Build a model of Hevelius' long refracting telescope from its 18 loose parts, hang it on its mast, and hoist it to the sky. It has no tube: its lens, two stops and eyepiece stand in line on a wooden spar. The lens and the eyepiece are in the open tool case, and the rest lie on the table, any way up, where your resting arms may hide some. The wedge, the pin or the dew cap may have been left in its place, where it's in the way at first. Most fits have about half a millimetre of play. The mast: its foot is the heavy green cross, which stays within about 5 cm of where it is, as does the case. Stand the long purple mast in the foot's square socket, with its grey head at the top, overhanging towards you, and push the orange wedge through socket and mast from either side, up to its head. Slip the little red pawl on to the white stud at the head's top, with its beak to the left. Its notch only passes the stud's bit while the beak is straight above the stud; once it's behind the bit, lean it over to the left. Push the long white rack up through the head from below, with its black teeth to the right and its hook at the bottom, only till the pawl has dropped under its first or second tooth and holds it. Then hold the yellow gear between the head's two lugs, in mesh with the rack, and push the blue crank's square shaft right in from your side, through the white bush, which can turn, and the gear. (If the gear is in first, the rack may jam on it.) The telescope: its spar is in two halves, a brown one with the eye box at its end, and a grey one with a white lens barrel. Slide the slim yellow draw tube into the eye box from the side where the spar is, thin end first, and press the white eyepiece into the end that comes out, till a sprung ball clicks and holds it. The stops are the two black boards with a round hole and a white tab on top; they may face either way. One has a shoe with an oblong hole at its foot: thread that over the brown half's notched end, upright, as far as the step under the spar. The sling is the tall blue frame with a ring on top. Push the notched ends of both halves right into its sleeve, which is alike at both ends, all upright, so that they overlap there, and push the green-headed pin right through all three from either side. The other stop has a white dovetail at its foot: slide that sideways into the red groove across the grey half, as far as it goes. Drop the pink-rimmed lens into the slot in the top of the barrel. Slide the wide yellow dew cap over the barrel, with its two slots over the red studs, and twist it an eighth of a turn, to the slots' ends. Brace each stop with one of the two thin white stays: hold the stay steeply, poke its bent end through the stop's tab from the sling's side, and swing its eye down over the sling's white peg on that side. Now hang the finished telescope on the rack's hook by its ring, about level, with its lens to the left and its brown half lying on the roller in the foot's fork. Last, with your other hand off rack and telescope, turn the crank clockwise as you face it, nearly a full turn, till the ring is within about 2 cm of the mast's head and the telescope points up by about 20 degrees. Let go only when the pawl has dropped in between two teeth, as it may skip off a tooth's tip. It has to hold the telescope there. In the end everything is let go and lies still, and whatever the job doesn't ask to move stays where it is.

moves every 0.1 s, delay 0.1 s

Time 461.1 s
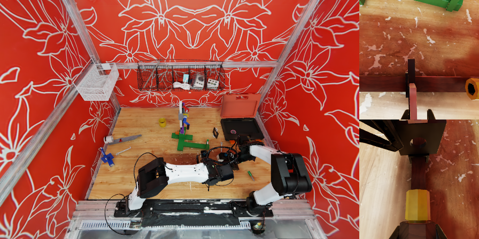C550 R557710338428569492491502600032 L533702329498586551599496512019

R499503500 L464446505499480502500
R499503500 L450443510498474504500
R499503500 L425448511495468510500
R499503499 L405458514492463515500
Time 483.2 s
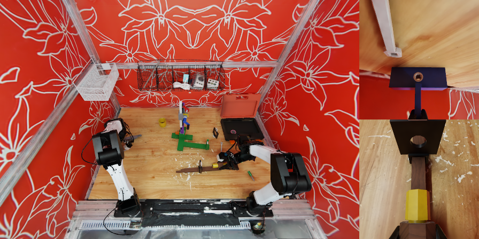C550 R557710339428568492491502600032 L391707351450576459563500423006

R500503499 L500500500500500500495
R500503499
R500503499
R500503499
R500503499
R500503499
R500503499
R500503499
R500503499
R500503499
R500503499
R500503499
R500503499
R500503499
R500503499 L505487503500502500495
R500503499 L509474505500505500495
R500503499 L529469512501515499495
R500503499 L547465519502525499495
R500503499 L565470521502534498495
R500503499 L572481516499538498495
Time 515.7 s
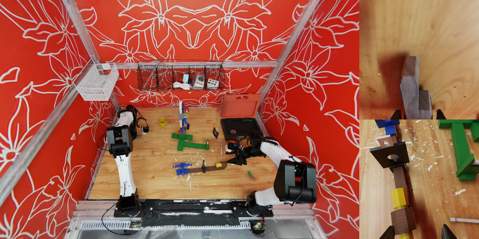C550 R567698345427568507512502599048 L412719392475597493528501404037

L498498499
L498495501
L498495502
L499495501
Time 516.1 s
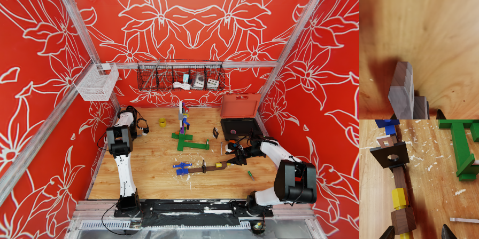C550 R567698345427568507512502599048 L412720392475597493527500404037

L500496501
L500496500
hold
hold
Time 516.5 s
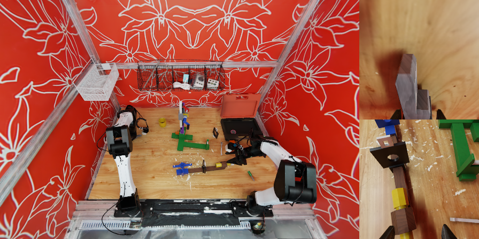C550 R567698345427568507512502599048 L411718392475597495527502404037

hold
hold
L501501500500500500463
L500501500500500500463
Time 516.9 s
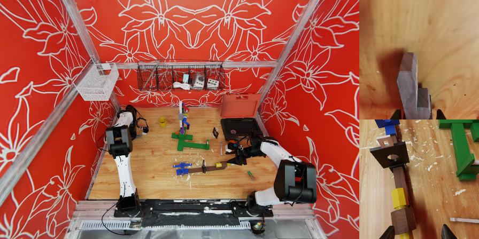C550 R567698345427568507512502599048 L411718392475597495527502404022

L500501500500500500479
L500501500500500500479
L500501500500500500479
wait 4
L505493500500499499490
L509485499500498499490
L514478498500495499490
L517471497501492499490
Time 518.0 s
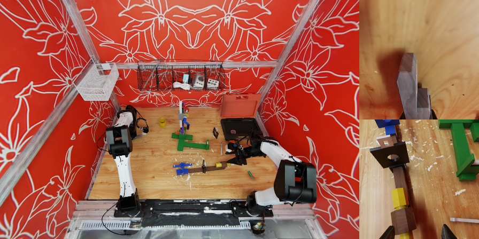C550 R567698345427568507512502599048 L412718391476597493528500404022

L527466496502485498490
L538465492503480497490
L552469487502471497490
L561475482501464496490
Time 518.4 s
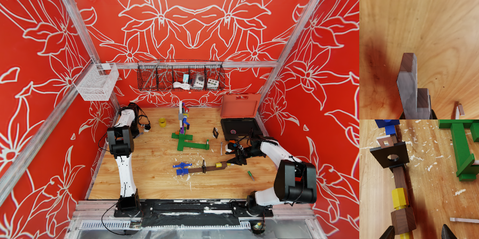C550 R567698345427568507512502599048 L421711390478597492542502409022

L565485480499459497490
L564494479498457498490
L554504481497460500490
L545513483497463501490
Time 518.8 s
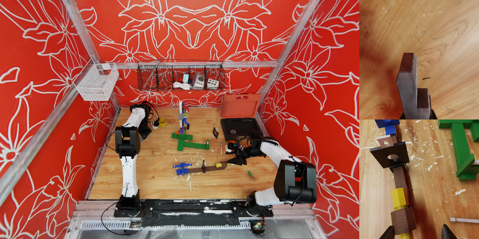C550 R567698345427568507512502599048 L441708386485598486571500429022

L532521487496471501490
L522528488495477502490
L513526490495485502490
L507522494495491502490
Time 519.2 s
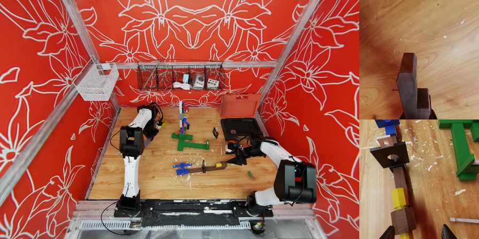C550 R567698345427568507512502599048 L449712383488598482585501448022

L505516496496495501490
L504512497496497501490
L504512496496498501490
L503512495496499501490
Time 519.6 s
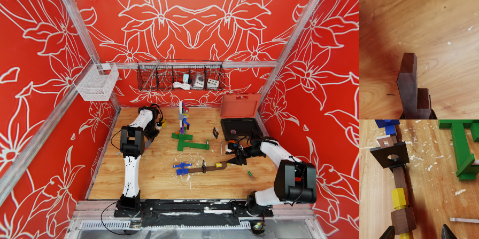C550 R567698345427568507512502599048 L449713383488598482587502451022

L503510496496499501490
L503506497497500500490
L501502498
L500498499
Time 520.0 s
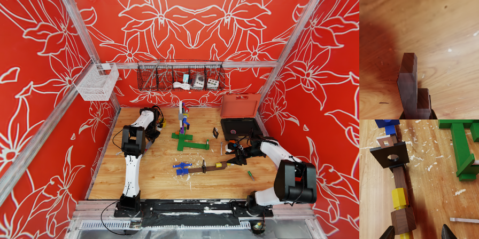C550 R567698345427568507512502599048 L450716382488597479587500451022

L500497499
L499497499
L500497499
L500497500
L500497500
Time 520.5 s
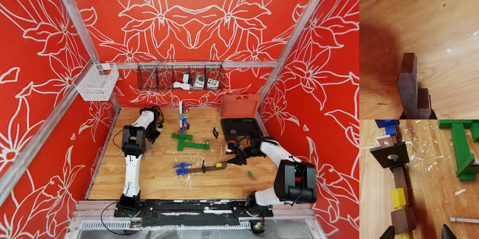C550 R567698345427568507512502599048 L450716382488597478587500451022

L500497501
L500497501
L500497502
L498500502
L497502502501499500490
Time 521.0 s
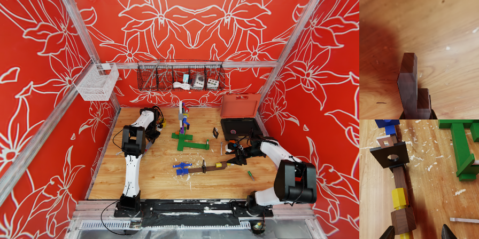C550 R567698345427568507512502599048 L450716382488597478587500451022

L497505501
L498508501
L500509501
L502511500
L501511499
L500510499
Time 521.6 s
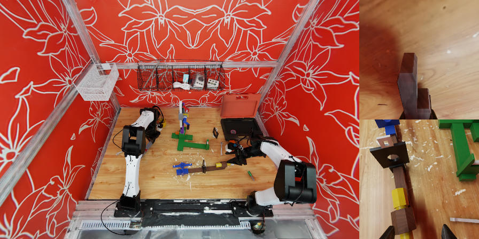C550 R567698345427568507512502599048 L450717382488597479587500451022

L500508499
L500508499
L500508498
L500508498
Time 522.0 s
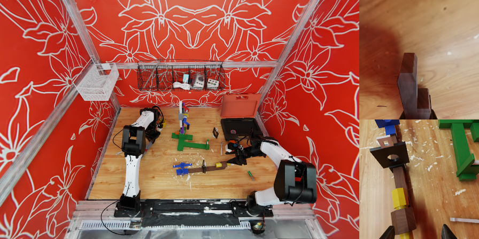C550 R567698345427568507512502599048 L450717382488597479587500451022

L500506499
L500504500
L500503501
L500503501
L500503502
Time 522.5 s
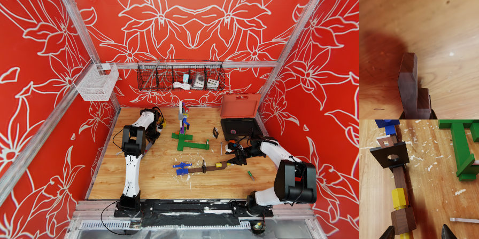C550 R567698345427568507512502599048 L450718381488597478588500452022

L501503502
L501502502
L500502502
L501502502
L501502501
L501502501
L501502501
hold
L500501500500501500514
L500501500499501500514
L500501500500501500513
L499498497
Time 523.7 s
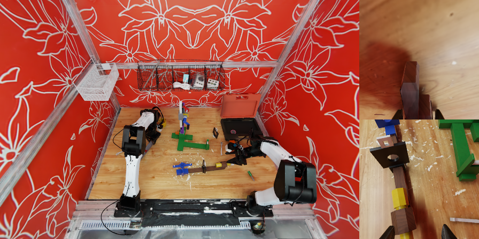C550 R567698345427568507512502599048 L450720383488597480588501452035

L499497497
L499496496
L499496497
L499497497
L498486498498500500500
L497475500499499499500
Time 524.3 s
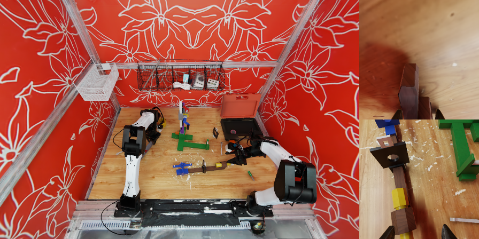C550 R567698345427568507512502599048 L450719382488597478588500452035

L494460497499497493500
L490451492499496488500
L483445477501493477500
L474437467504491469500
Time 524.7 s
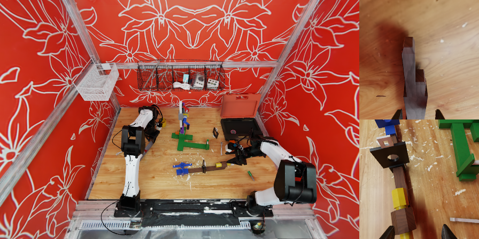C550 R567698345427568507512502599048 L449711380497597475589491455035

L472438461511489463500
L475446460516490461500
L483465464522492462500
L487477473528493465500
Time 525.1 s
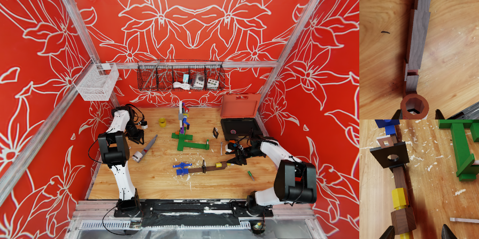C550 R567698345427568507512502599048 L436695363534593485588463469035

L486489479535492469500
L483493484540491472500
L482499489542491479500
L482503495543491484500
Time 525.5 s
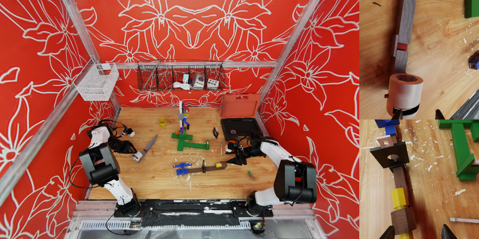C550 R567698345427568507512502599048 L430697350560579514579445473035

L490508504539494491500
L495511511534496496500
L497503517527498500500
L495494518521499502500
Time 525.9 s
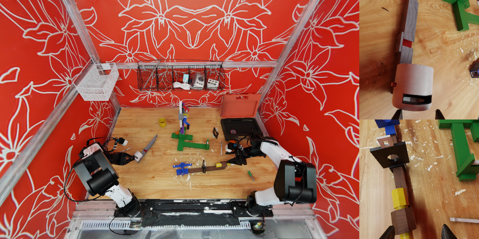C550 R567698345427568507512502599048 L430704346566566536575444466035

L493488517516500503500
L494487513513499502500
L495488510511499502500
L496488510510499501500
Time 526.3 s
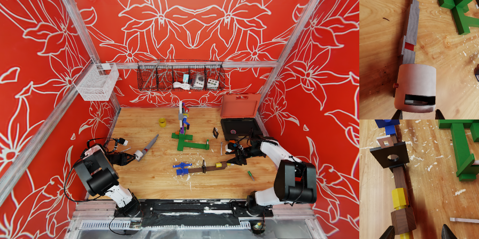C550 R567698345427568507512502599048 L429703349565564541576448462035

L497490507508499501500
L498495504504500500500
L499498501
hold
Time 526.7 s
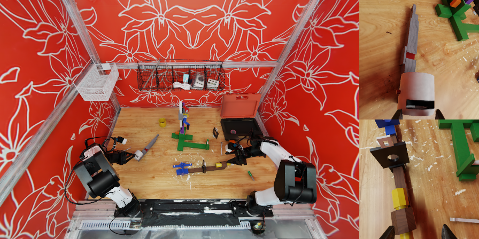C550 R567698345427568507512502599048 L428701350564562546577451458035

hold
hold
L500501500499500500529
L500501500499500500529
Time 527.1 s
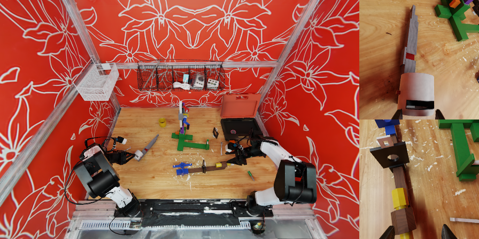C550 R567698345427568507512502599048 L428701351564562546577451458049

L500501500499500500515
L500501500
L499500500
L500500500
L500500500
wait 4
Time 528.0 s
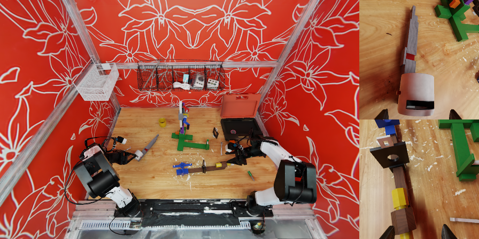C550 R567698345427568507512502599048 L428701351564562546577451458064

L505505504499501500500
L510508509499503500500
L513512514500504500500
L514514516500504501500
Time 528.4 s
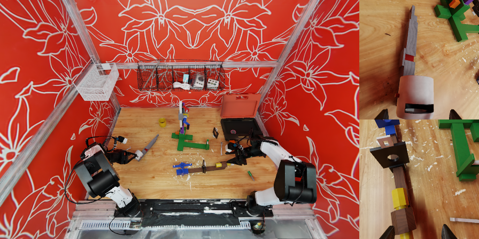C550 R567698345427568507512502599048 L430702352566562543575450457064

L509512514
L507511511
L507512508
L509514506
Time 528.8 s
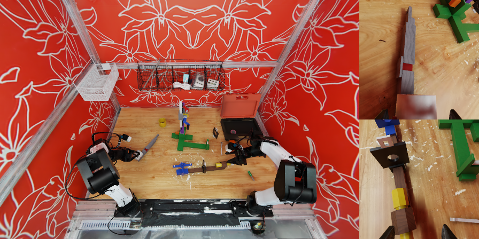C550 R567698345427568507512502599048 L433704356566562543575452455064

L509514504
L508513504
L508512504
L508513503500501500500
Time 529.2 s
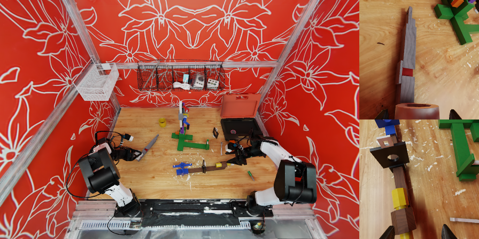C550 R567698345427568507512502599048 L435706358565562543575452455064

L508512502
L506511501
L504508500
L503507499
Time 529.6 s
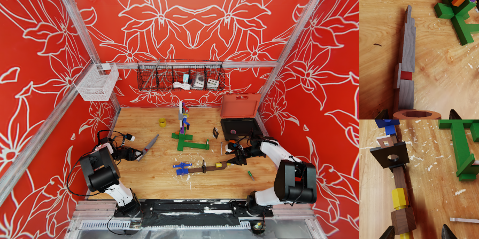C550 R567698345427568507512502599048 L436707359566562542575451455064

L503507498
L503507498
L504507498
L503506498
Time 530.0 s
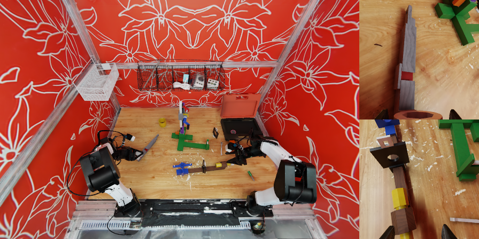C550 R567698345427568507512502599048 L437708358566562542575451455064

L502504499
hold
hold
hold
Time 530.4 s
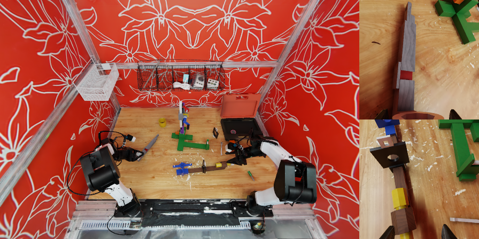C550 R567698345427568507512502599048 L437709358566562542575451455064

hold
L500500499499500500460
L500500499499500500460
L500500500500500500460
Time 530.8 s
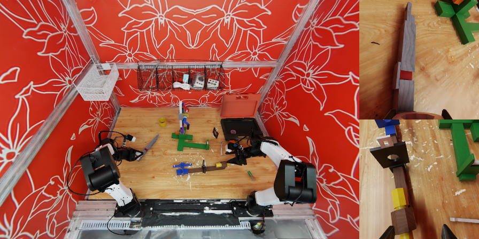C550 R567698345427568507512502599048 L437709358566562542575451455048

L500500500500500500460
L500500500500500500460
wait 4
L499489497500501501490
L498478494499502502490
L501470478498512506490
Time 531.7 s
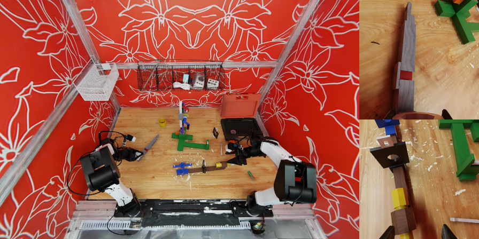C550 R567698345427568507512502599048 L437708358567563541574450455048

L503465464498522510490
L507471451499532509490
L511481440498539507490
L512493435497542502490
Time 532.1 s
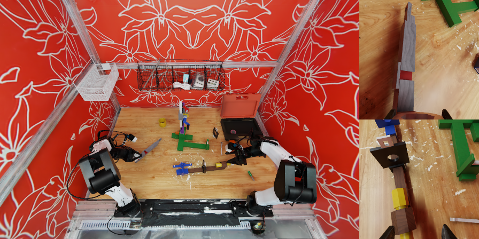C550 R567698345427568507512502599048 L439702348568570522566456439048

L511499436497544498490
L509504443499541494490
L507506450500538491490
L507505458501532490490
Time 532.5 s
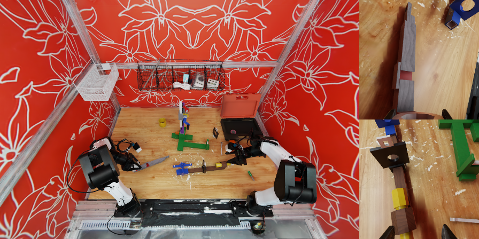C550 R567698345427568507512502599048 L441705333572570493536454419048

L508505461499527489490
L507500470498519492490
L504496478498512494490
L503493484497507496490
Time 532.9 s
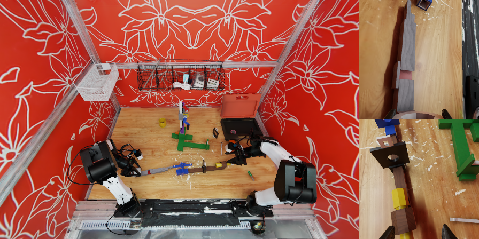C550 R567698345427568507512502599048 L443708327573565481517455412048

L503492485496505496490
L504492486495503497490
L503491486494503497490
L504491488494502497490
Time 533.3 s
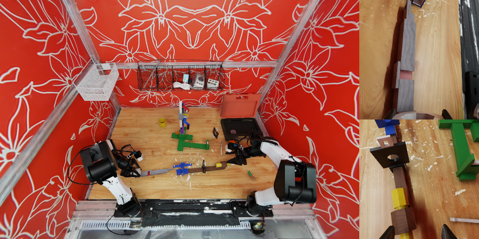C550 R567698345427568507512502599048 L443708325573565478513455412048

L504492492496501497490
L503493495497500497490
L502496498
L501497500
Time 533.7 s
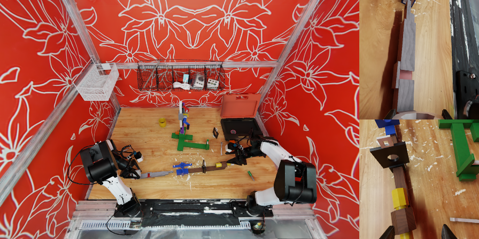C550 R567698345427568507512502599048 L443707323574563474511452413048

hold
L500500502
L500500503
L500500503
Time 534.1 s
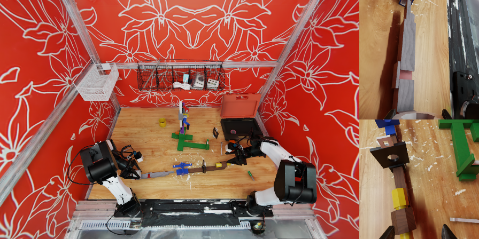C550 R567698345427568507512502599048 L444706323574562474510451413048

L500500502
L500500502
L500500503
L500500502
L500500502
R493497497500494496474 L500501502
R486494493501489491474 L499501502
R478490489503481483486
R475487486505476477500
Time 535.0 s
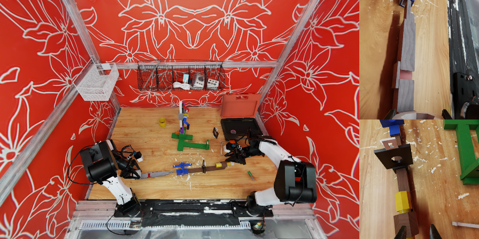C550 R562696344430572501502501600023 L444706323574562474510451413048

R475488485507474473500
R477491484508474471500
R479494483510474469500
R481496484512475469500
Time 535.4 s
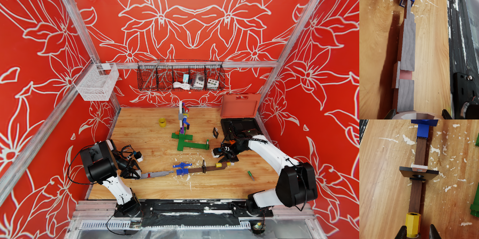C550 R550692338451586490468493595023 L444706323574562474511451413048

R481498487514475470500
R482500490516476470500
R481501493519476471500
R480500494521476473500
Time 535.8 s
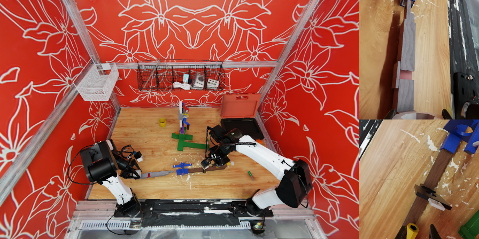C550 R539690331477597492438491578023 L444706323574562474511451413048

R479500496524475475500
R478500498526475477500
R476500499528475479500
R474499501530474481500
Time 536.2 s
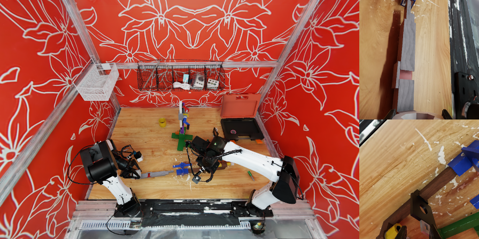C550 R529690325497599510416492554023 L444706323574562475511452413048

R471499502532473483500
R468499502533472486500
R465499503534472489500
R461498504535472492500
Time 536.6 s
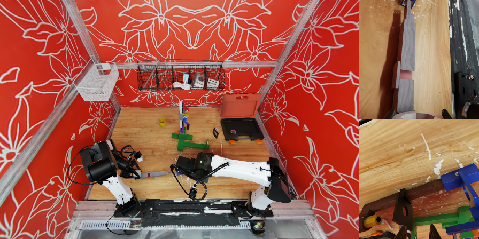C550 R520692319504593536403495524023 L443707323574562475511452413048

R462500505534475495500
R465503506532477496500
R471508510528481497500
R474510514525484498500
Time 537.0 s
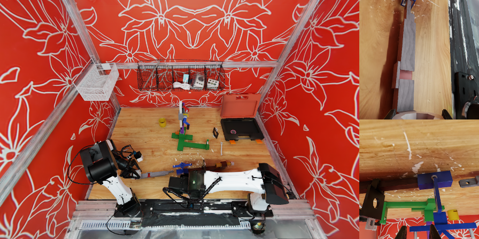C550 R511695317496581558400497497023 L443707323574562475511452413048

R480505514519490500500
R485500511514494501500
R488495508510497501500
R492496506508498500500
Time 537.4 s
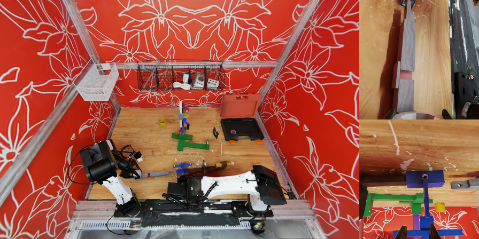C550 R507697319491575565401497489023 L443707323574562475511452413048

R495498504507498499500
R495498504507498499500
R496498503506499499500
R499499503504500499500
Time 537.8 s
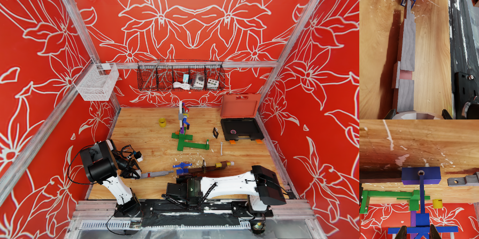C550 R506696320490572569401498488023 L443707323574562475511452413048

R500499502
hold
hold
hold
